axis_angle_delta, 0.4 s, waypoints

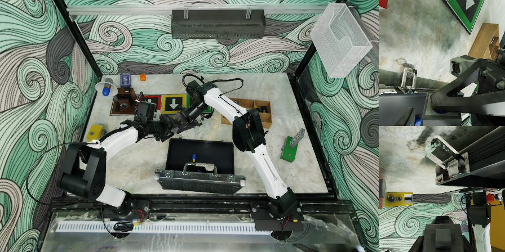R 330 100 98, -46 70 -54, -85 -52 5, 32. L 325 108 104, 35 -65 -68, 37 -57 73, 56. Camera -136 26 888, 52 2 -85, 1 -100 -2

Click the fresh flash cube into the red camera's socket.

right position: 0.0 0.0 0.0; rotation: 0.57 -0.82 0.04 0.1; gripper: 1.6
left position: 0.0 0.0 0.0; rotation: 0.07 1.00 0.04 0.6; gripper: 1.6
